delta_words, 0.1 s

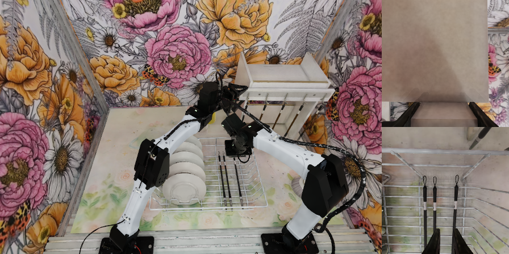R 182 731 470, -1 95 31, 100 -1 5, 17. L 215 536 634, 89 1 46, 1 -100 1, 59. Camera 868, -1 76 65, 100 1 0

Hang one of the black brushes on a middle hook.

R left 15 down 30 near 16 tipnear 8 cw 2 close 1 L tipaway 0 close 12
